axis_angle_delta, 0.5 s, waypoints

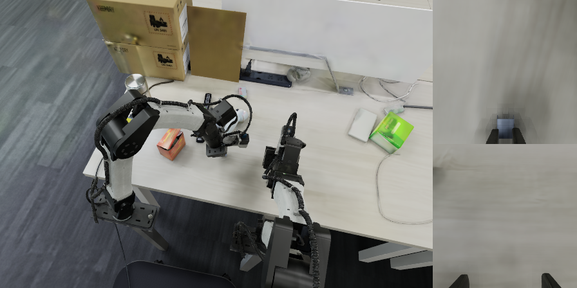R 291 -229 76, 76 2 -66, 2 -100 0, 57. L 279 -35 16, 6 -29 -96, -98 -22 0, 11. Camera -165 -112 855, 49 11 -86, 21 -98 0

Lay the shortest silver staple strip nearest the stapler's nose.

right position: 0.0 0.0 0.0; rotation: 0.22 -0.05 0.97 0.1; gripper: 5.8
left position: 0.1 -0.1 2.9; rotation: -0.34 0.06 -0.94 0.1; gripper: 0.6
